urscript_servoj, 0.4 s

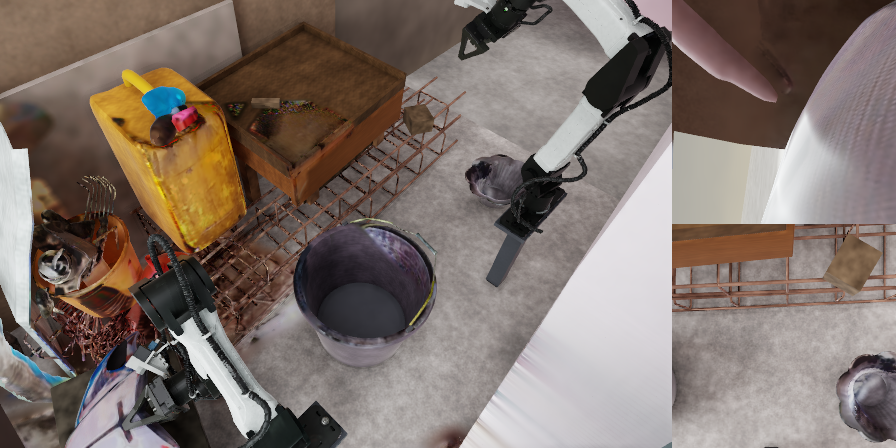R joints -13 78 98 -83 -6 -12, 279 -443 632, 46 1 -89, 2 -100 0, 94. L joints -3 135 26 60 -81 30, 255 555 310, 15 98 -12, 17 -14 -97, 21. Camera -176 461 1188, 44 -44 -78, -71 -71 0
servoj([-0.2187, 1.3584, 1.7044, -1.4553, -0.1060, -0.2060]) # right
rq_move(0) # right
servoj([-0.0458, 2.3548, 0.4498, 1.0434, -1.4125, 0.5216]) # left
rq_move(199) # left

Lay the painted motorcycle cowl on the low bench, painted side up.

servoj([-0.0449, 2.3695, 0.4503, 1.0602, -1.4042, 0.5267]) # left
rq_move(159) # left
